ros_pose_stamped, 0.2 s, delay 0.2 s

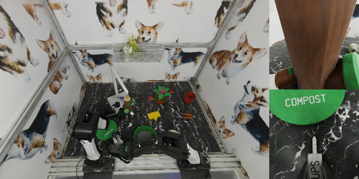R 118 183 14, 47 33 -82, 58 -82 0, 23. L 337 119 134, 35 -93 -7, -94 -35 1, 51. Camera -129 70 893, 66 -1 -75, -2 -100 -1
right_pose: {position: {x: 0.1181, y: 0.1825, z: 0.0140}, orientation: {x: -0.908, y: -0.290, z: -0.290, w: 0.090}}
right_gripper: {position: 0.0232}
left_pose: {position: {x: 0.3368, y: 0.1194, z: 0.1342}, orientation: {x: 0.602, y: -0.414, z: 0.560, w: 0.391}}
left_gripper: {position: 0.0505}

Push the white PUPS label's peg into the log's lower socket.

right_pose: {position: {x: 0.1125, y: 0.1818, z: 0.0501}, orientation: {x: -0.909, y: -0.293, z: -0.249, w: 0.159}}
right_gripper: {position: 0.0138}
left_pose: {position: {x: 0.3362, y: 0.1193, z: 0.1344}, orientation: {x: 0.604, y: -0.411, z: 0.563, w: 0.386}}
left_gripper: {position: 0.0394}
